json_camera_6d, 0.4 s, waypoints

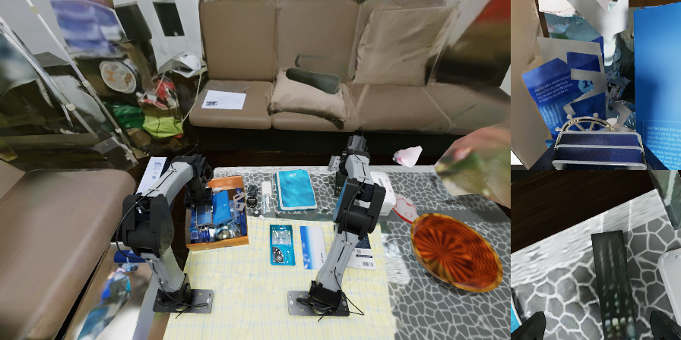R 402 0 930, 22 17 96, 91 33 -27, 84. L -214 160 824, 6 73 68, 100 -10 1, 57. Camera 838, -3 -64 -77
{"right": {"position": [0.402, 0.000, 0.930], "rotation": [0.361, -0.929, 0.084, 0.906, 0.328, -0.268], "gripper": 0.084}, "left": {"position": [-0.214, 0.160, 0.824], "rotation": [-0.078, -0.676, 0.732, 0.995, -0.099, 0.015], "gripper": 0.057}}

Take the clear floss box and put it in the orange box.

{"right": {"position": [0.419, 0.017, 0.957], "rotation": [0.262, -0.955, 0.142, 0.946, 0.225, -0.233], "gripper": 0.084}, "left": {"position": [-0.221, 0.179, 0.835], "rotation": [-0.070, -0.630, 0.774, 0.996, -0.080, 0.025], "gripper": 0.038}}
